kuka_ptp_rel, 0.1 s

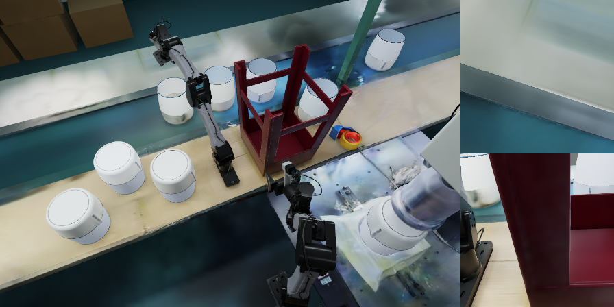R joints 59 101 40 53 -32 -3, 160 127 865, -2 99 -13, 100 1 -4, 92. L joints 100 132 148 -59 0 -11, -104 894 977, -12 71 -70, 95 29 13, 50. Camera -232 -342 1816, 21 54 -82, 93 -38 -1

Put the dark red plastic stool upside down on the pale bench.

R: PTP_REL {A1 0.01, A2 -0.09, A3 0.06, A4 -0.15, A5 -0.06, A6 0.07}
R: GRIP(92.0)
L: GRIP(49.9)
